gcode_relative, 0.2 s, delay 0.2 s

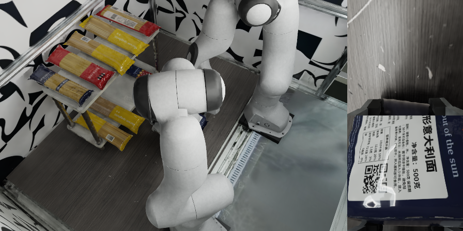R 231 -138 39, -22 28 -93, 97 5 -22, 45. L 220 26 37, -19 -26 -95, 98 7 -21, 45. Camera -109 516 1177, 32 -43 -84, -82 -57 -2

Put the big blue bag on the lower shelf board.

T1 G91 G1 X19.3 Y0.9 Z20.9 A0.0 B0.0 C0.0 S45.2
T2 G91 G1 X19.2 Y2.0 Z21.0 A0.4 B0.0 C0.0 S45.3
